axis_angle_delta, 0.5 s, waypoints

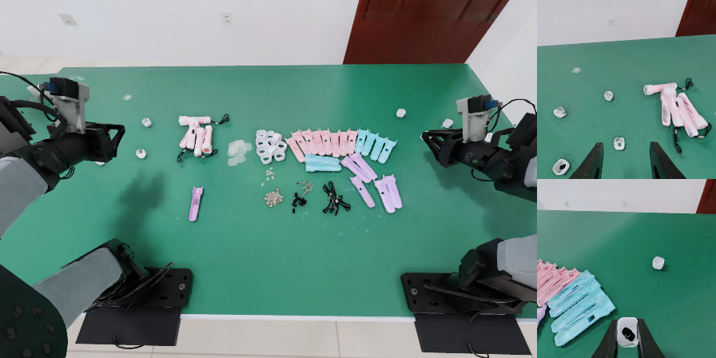R 345 -336 72, 83 40 -38, 39 -91 -12, 18. L 292 398 146, 88 -11 -45, -12 -99 0, 43. Camera -68 43 522, 53 3 -85, 2 -100 -2

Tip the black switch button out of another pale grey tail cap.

right position: -2.6 7.1 1.9; rotation: -0.49 0.30 0.82 25.0; gripper: 1.5
left position: 0.0 0.0 0.0; gripper: 4.3
